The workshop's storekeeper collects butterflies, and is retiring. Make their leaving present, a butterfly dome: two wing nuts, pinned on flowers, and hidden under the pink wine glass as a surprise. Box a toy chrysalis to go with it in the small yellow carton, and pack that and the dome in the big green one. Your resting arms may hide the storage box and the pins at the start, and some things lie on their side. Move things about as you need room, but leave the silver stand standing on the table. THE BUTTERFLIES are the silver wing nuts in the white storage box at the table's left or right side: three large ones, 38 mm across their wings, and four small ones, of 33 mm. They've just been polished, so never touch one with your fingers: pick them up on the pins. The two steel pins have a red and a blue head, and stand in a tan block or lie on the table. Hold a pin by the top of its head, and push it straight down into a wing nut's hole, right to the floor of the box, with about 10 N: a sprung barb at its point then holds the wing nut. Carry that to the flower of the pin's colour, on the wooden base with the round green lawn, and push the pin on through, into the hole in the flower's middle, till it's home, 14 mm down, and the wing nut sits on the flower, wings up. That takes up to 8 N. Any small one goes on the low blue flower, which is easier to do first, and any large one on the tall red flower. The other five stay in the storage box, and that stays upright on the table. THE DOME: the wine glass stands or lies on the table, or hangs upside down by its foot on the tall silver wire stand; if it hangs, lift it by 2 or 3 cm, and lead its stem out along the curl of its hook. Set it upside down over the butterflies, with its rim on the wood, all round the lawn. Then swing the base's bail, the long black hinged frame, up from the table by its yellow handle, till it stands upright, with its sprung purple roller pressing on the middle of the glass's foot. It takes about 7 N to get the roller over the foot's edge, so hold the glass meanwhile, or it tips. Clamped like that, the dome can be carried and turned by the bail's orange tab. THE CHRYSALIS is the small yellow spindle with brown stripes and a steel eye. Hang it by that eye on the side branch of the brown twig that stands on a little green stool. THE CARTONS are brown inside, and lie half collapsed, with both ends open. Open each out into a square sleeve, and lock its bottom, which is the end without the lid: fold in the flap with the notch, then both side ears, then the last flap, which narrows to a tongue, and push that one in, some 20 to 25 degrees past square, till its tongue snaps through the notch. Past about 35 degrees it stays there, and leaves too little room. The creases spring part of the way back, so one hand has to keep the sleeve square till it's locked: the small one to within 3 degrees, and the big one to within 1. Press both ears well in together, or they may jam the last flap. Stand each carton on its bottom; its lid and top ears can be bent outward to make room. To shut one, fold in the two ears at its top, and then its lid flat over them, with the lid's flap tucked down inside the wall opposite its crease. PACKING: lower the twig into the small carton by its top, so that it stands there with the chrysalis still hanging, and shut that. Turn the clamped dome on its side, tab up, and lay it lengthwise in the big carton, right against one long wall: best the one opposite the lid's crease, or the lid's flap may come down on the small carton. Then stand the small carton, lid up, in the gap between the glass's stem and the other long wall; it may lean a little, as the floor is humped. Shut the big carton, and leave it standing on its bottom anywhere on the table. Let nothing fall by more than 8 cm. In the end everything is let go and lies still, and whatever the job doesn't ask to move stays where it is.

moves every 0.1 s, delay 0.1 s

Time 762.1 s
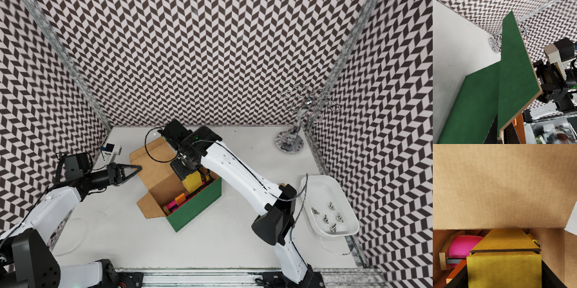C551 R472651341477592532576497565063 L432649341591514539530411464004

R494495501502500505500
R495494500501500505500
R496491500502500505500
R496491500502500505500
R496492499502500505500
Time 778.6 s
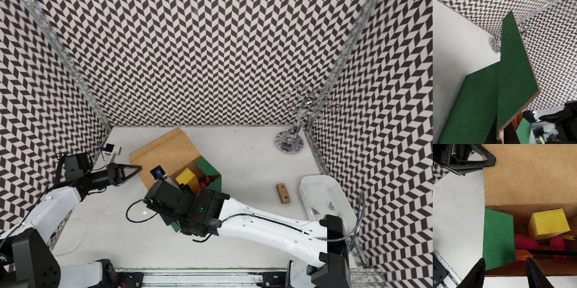C551 R465641312454570555579503562037 L432649341591515539530411465004

R522515492480529502494 L507484491519500516498
R518520493476535501492 L511478486528500524498
R516519494475538502494 L514476484533500528498
R519520494475540501491 L516478482534501529498
R522521493474541501494 L516481481533501528498
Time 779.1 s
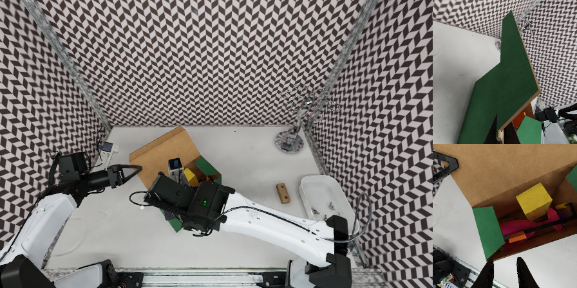C551 R469642310467580550594521528024 L435643337585525547551437441004

R523521492474541501492 L516486480532501527498
R523522491473541501494 L516489479532500527498
R523522491473541500491 L517492478532500526498
R522521490473541500494 L517495478531500526498
R521521488472541500494 L517499478530500525498
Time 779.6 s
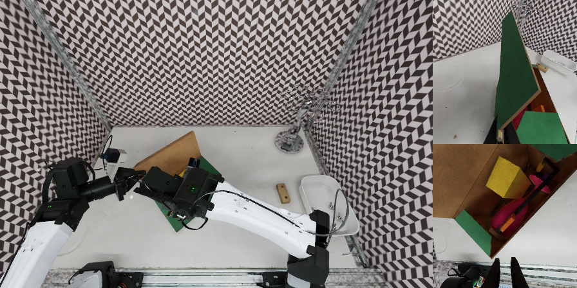C551 R473643308479590539594530482012 L441639329575531558564484425004

R521520487472541500500 L517502479530500525498
R520519486472541499491 L516505479530500525498
R519519486472540499494 L515507479530500525498
R516517487478529497500 L514508481530499524498
R513515489485519496500 L512511482529499524498
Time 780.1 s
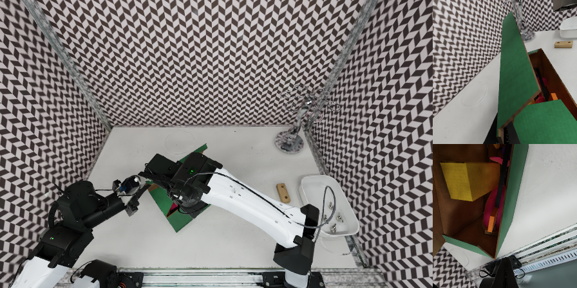C551 R478646306484597517569523432000 L450641320564527571556546431004

R509513491491510495500 L510513484529498523498
R507512494494506495500 L509515485529498523498
R507512496495504494500 L507518487530497523498
R507512496495503494500 L506519488530497523498
R507512497496503494500 L502512493520498515498
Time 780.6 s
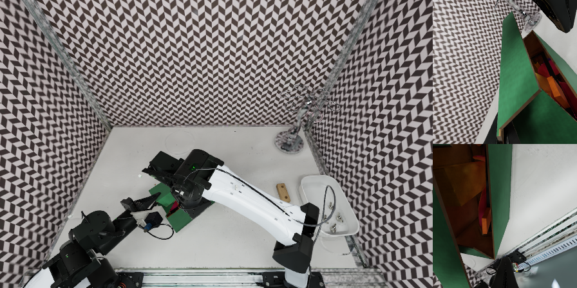C551 R478646305484598514564521426000 L454647314557517580535583457004

R507512497496503493500 L499505497510498507498
R508512497496503493500 L498499499
R508512497496503493500 L498497499
R507511498496502493500 L498497498
R507511498497502494500 L498497498
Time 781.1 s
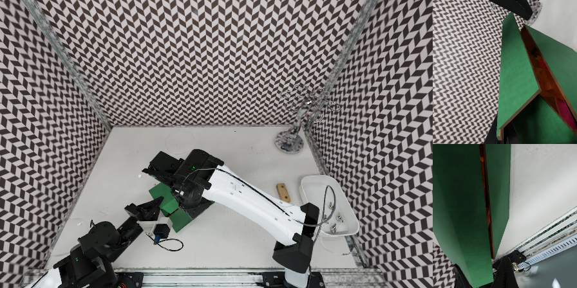C551 R479646305485598513564520426000 L455650313555513582526591468004

R507512498497502494500 L498497498
R507512498497502493500 L498497499
R507512498497502494500 L498497499
R507512498497502494500 L499497499
R507512498496502494500 L499497499499500497498
R507512498497502494500 L499497499499500497498
R507512498497502494500 L499497499
R507512497497502493500 L499497499
R507512498497502493500 L499497499
R507512498497502493500 L499497499
R507512498497502494500 L499497499
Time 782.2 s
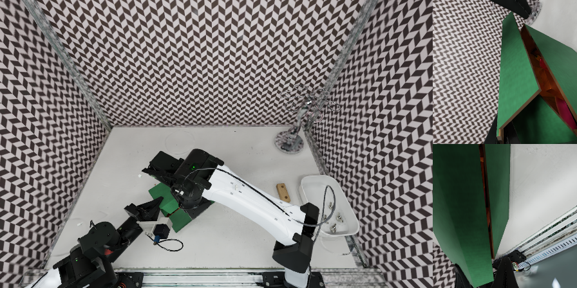C551 R479646305484598513564520426000 L455650313555513582526591469004

R507512498497502494500 L500497499
R507512498497502493500 L500497499
R507512498497502493500 L500497499
R507512498497502493500 L500497499
R507512498497502494500 L501497500
R507512498497502494500 L501497500
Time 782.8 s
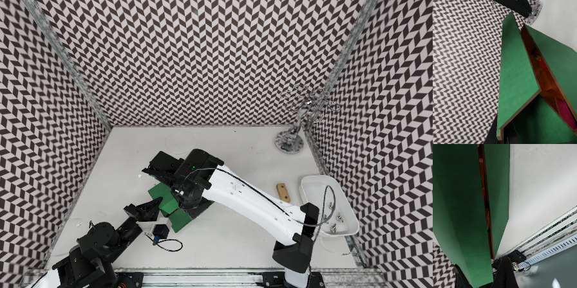C551 R479646305485598513564520426000 L455650313555513582526591469004

R507511498497502494500 L501497500
R507512498497502494500 L501497500
R504512501497502494500 L501498499
R502513503498502495500 L502499499
R500512505499502495500 L502499498500501499498
R498510506499501497500 L502500499
R497509507 L501501499
R496508509501501498500 L501502499500500500498
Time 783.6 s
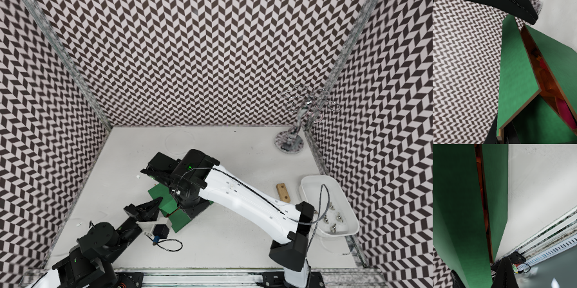C551 R478648305486598512564518425000 L455650313555513582526591469004

R497508507 L501501499
R499507506 L501501499
R501507505
R502507504500501497500 L501502499
R502507504500501497500
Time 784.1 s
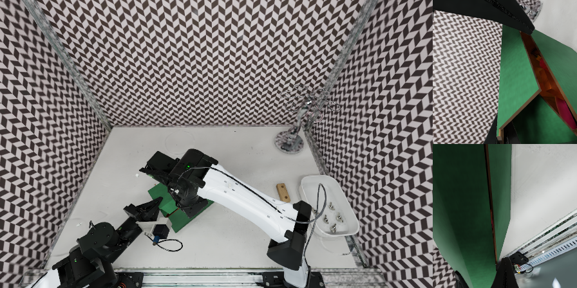C551 R476648306485598513563519425000 L455650313555513583526591469004

R502507504500501497500
R503507504500501497500
R503507504500501497500
R503507504500501496500
R503507503500501496500
R503507503500501496500
R504507503500501496500
R504507503500501496500
R504507503500501496500
R504507503500501496500
R504507503500501496500
R504507503500501496500
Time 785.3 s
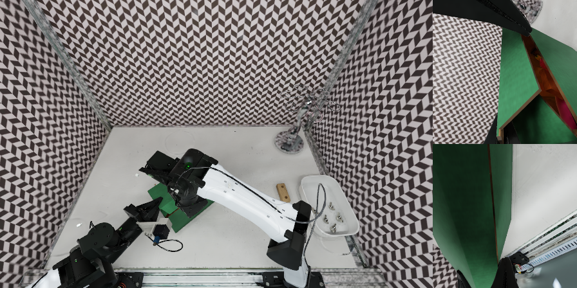C551 R476649307485598513563520425000 L455650313555513583526592469004

R504506502499501497500
R503504501
R503502500
R503502499
R502502499
R502502499
R502502499
R502502499
R502501499
R496501506502501501500 L505501496499503499498
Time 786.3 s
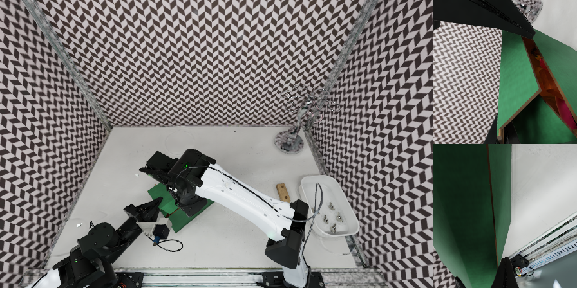C551 R477650307487598513563518425000 L455650313555512583526592469004

R489500513505501503500 L509501493499507499498
R482500520507502506500 L513501490498510499498
R478498525509502508500 L516501488498512499498
R478501525508502507500 L517499487498513498498
R476505528508502507500 L519498486499514497498
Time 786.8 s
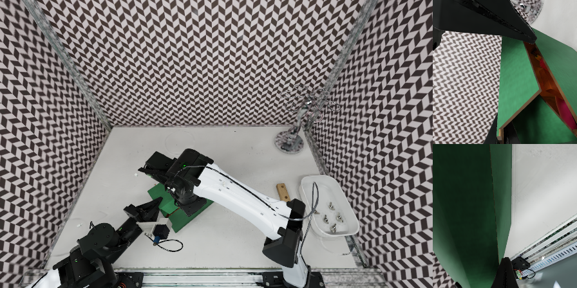C551 R476651308489598513563517425000 L455650313554512583526592469004

R473508531508502507500 L520496485499515496498
R472510533508502507500 L521495484499516496498
R470503534510502509500 L521495484499516496498
R470496534511502511500 L522496484499516497498
R470490534512502513500 L522497483499517497498
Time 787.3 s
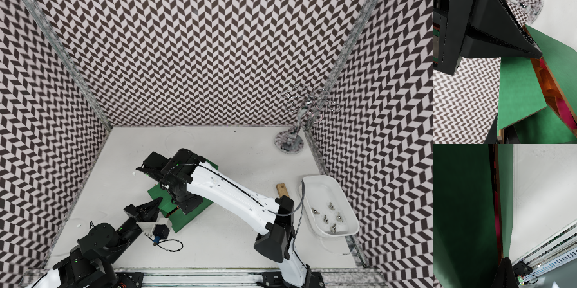C551 R474656311492599512563514424000 L455650313554512583526592469004

R471486534512501513500 L523498483499517497498
R471484532513501514500 L523498483498517497498
R472482532514502515500 L523499483498517498498
R471480532516502517500 L524500482498518498498
R470478533517502519500 L524501482498518499498
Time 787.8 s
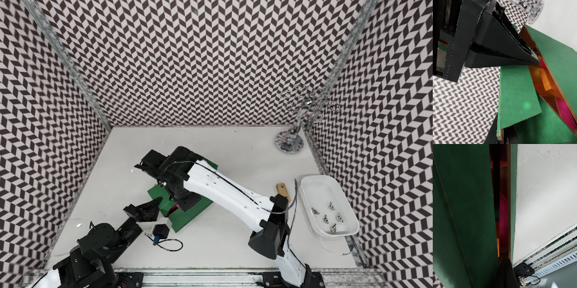C551 R473656313492599512564514424000 L454650313554512583527591469004

R468475535519502520500 L524502482498519499498
R467475535519503521500 L525502481498519499498
R468475534518503520500 L525502481498519499498
R469475533517503519500 L525502481498519500498
R469475533517503519500 L525502481498519500498
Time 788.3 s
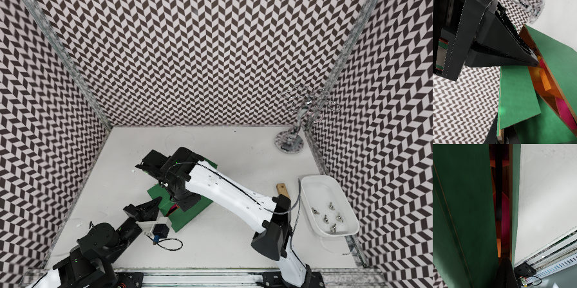C551 R472656313490599514564517425000 L454650313554512583527591469004

R469475533517503519500 L526503481498519500498
R469475533517503519500 L526502480498519500498
R469475533517503519500 L525502481498519500498
R469475533517503519500 L525502481498519500498
R470475533517503519500 L525502481498519500498
R470475532517503519500 L525508481500519503498
R470475532518502520500 L525515481503518507498
R470475532518502520500 L526521481505517511498
R471474531518501521500 L526526480506517514498
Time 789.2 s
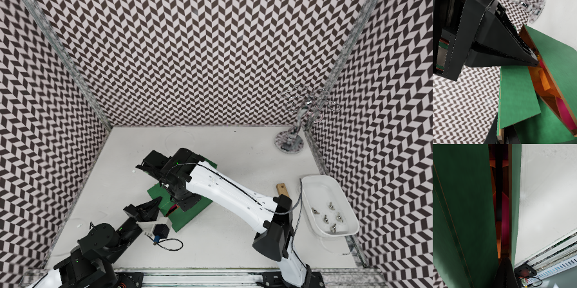C551 R472657314490598515564518426000 L454651313553510584526593473004

R471473529517502521500 L525527481506517515498
R471472528517502521500 L524528482506517517498
R471471527516502520500 L523529483506516518498
R472473525515502519500 L523530483506516518498
R471473525515503519500 L522528483504516516498
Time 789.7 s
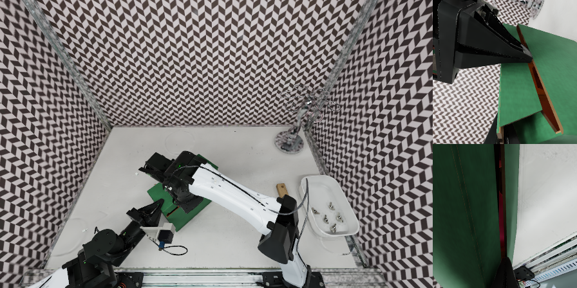C551 R473658313489598516566519427000 L455654312552505585517597483004

R471473525515503519500 L521526484501516514498
R471473525515503519500 L521524484498516512498
R471473525515503519500 L520523485497515511498
R477474518512502517500 L516519487497513510498
R483476511510502514500 L513516490498510508498
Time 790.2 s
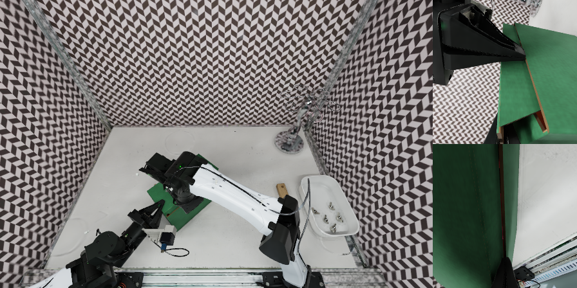C551 R473658313489598516566519427000 L455654312552504585514598487004

R483476511510502514500 L513516490498510508498
R487478506508501512500 L510514492498508507498
R492479503506501510500 L507511494499506506498
R495481499505501509500 L506510495499505506498
R495483499504501508500 L506510495499504506498
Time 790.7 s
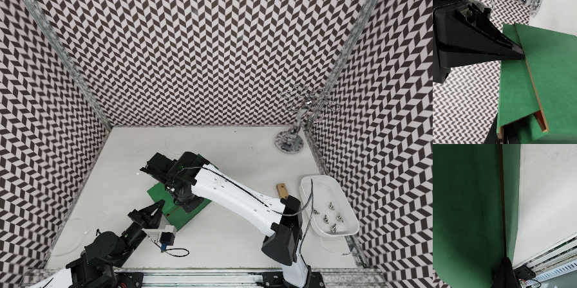C551 R474657313487598517565521427000 L455654312552504585514598487004

R497485497503501507500 L504508496499503505498
R499487495502500505500 L503507497499502505498
R501488492501500504500 L502506498499502504498
R503489490500500503500 L501505499500501504498
R504489489500499502500 L500504500500500504498
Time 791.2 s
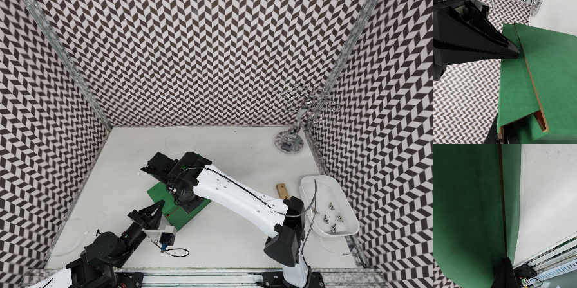C551 R474656313486597518564523427000 L455654312552504585514598487004

R505490488 L499503500500500503498
R505490489 L499503500500500503498
R505490490 L499503500500500503498
R503489492 L500503500500500503498
R502490493 L500503500500500503498
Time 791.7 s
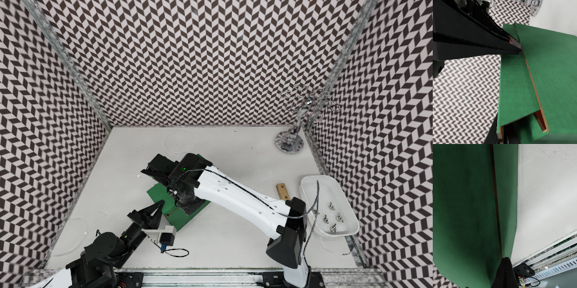C551 R474656312486597517564522427000 L455654312552504585514598487004

R501490493 L500503500500500503498
R501490494 L500503501500500503498
R501490494 L500503501500500503498
R501490494 L500503500500500503498
R501490494 L501503500500501503498
R501490494 L501503500500501503498
R501490494 L500503500500500504498
R500493496 L501503500500501504498
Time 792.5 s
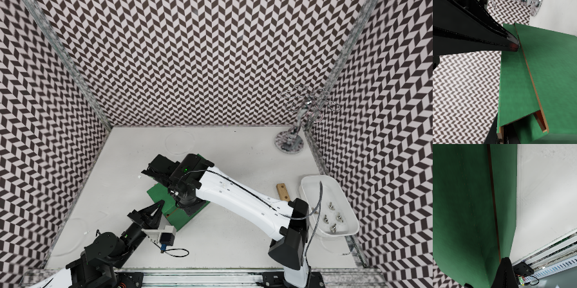C551 R475654310484597518564524427000 L455654312552504585514598487004

R500498498 L501503500500501503498
L500503500500501504498
R499502499 L501503500500501504498
L501503500500501504498
L501503500500501504498
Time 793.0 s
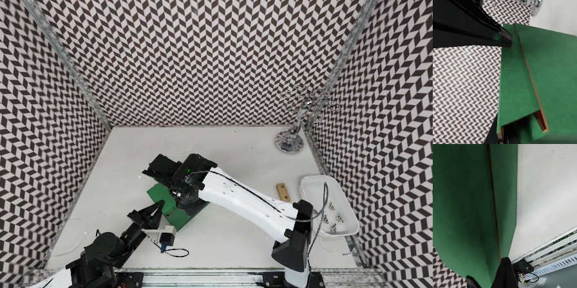C551 R475653310484597518564525427000 L455654312552504585514598487004

L501503500500501503498
L501503500500501504498
L501503500500501503498
L501503500500501503498
L501503500500501503498
L501503500500501503498
L501503500500501503498
L500503500500500503498
R502489504501499501500 L500503500500500503498
R505478509503497503500 L500503500500500503498
R504479518503498503500 L501503500500500503498
R503486525502497501500 L501503500500501503498
R502496531 L501503500500501503498
R499505532500498497500 L501503500500501503498
R500519522498497495500 L500503500500500503498
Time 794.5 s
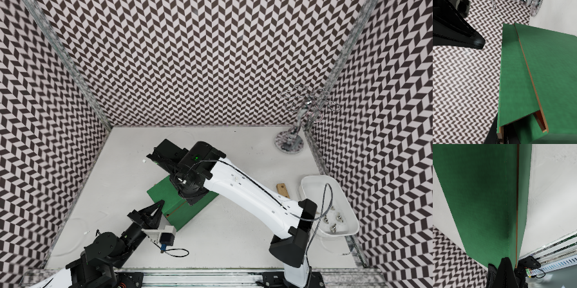C551 R475646318478595522562531428000 L455655312552504585514598487004

R502525512497497494500 L500503500500500503498
R503526505496497495500 L500503500500500503498
R502527504497497495500 L501503500500500503498
R501520505498498497500 L501503500500500503498
R501514505499499498500
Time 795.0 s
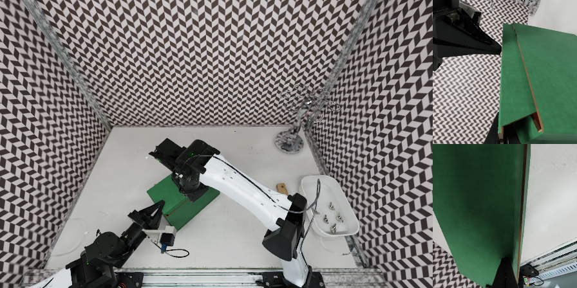C551 R476653320483597518565525428000 L455656312552506585511599487004

R501510504
R502509504 L500498500
R502509504499499497500 L500496500500500499514
R502509504499499497500 L500495500500500499508
R502509504499499497500 L501494500500500499505
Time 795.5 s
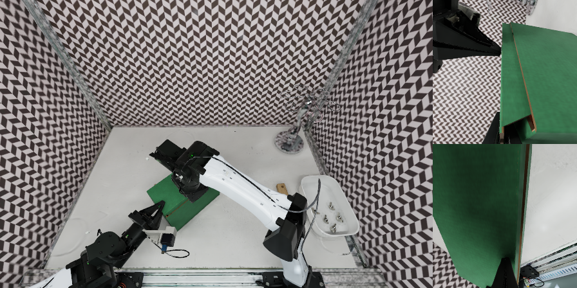C551 R475653320482597518565525428000 L455655312552505585512598487013

R502509504499499497500 L501497499
R502509504499499497500 L498496493
R502509504499499497500 L494495487
R502509504 L491495482
R501508504 L488493482
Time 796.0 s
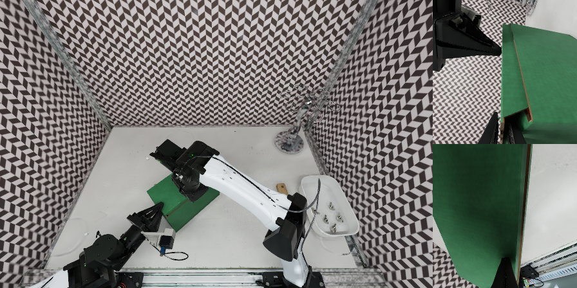C551 R476653320482597518566525429000 L455656309553507585511598485011

R502513503 L489489482
R502516502498500497500 L491485483
R502514501 L492483488502497499500
R502510501 L490475493502495496500
R502511501 L488469495503494493500
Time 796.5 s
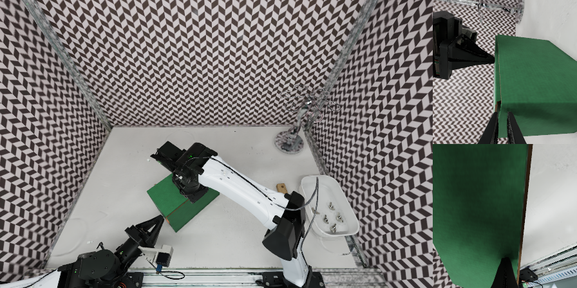C551 R476657320484597517566523429000 L454660301556512582503599484011

R502510501 L491467493503496491500
R502511501 L492469493502497491500
R502511501499500497500 L491470498502495490500
R503514500498500497500 L491471501502496490500
R503517500498500496500 L493473502501496490500
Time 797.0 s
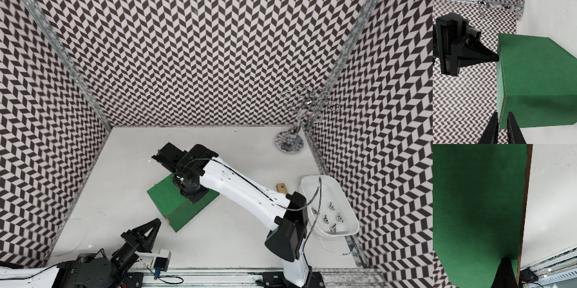C551 R476657320483597518566525429000 L453658298554511584502599486011

R503520500497500496500 L495474502501498490500
R503520500497500495500 L496474501501499490500
R503520500497500495500 L497473501501499490500
R504520499497500495500 L497474500501500490500
R504520499497500495500 L497474500501500490500
